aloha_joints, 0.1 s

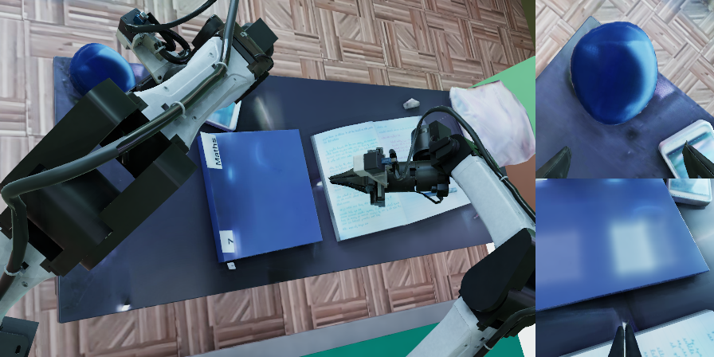R joints -3 131 100 -71 -44 -110, 400 -216 50, -10 71 -70, 98 18 5, 0. L joints -27 122 100 -64 -21 -87, 406 169 70, 23 30 -93, 87 -50 6, 91. Camera 45 263 726, 38 -41 -83, 16 -85 50
[-0.479, 2.126, 1.739, -1.111, -0.370, -1.521, 0.99, -0.061, 2.278, 1.739, -1.234, -0.768, -1.914, 0.00]

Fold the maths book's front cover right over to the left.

[-0.442, 2.180, 1.659, -1.023, -0.369, -1.499, 1.00, -0.025, 2.293, 1.624, -1.112, -0.774, -1.853, 0.00]
